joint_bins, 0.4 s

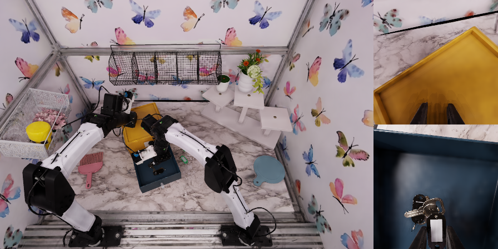R joints 50 128 123 -78 -13 -68, 273 70 142, -10 26 -96, 89 46 3, 21. L joints -16 95 84 -33 0 0, 451 186 237, 70 -18 -69, -25 -97 -1, 21. Camera -117 -62 893, 62 0 -78, 0 -100 0

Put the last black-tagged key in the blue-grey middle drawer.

129 132 125 132 128 129 56 128 128 128 128 127 128 59
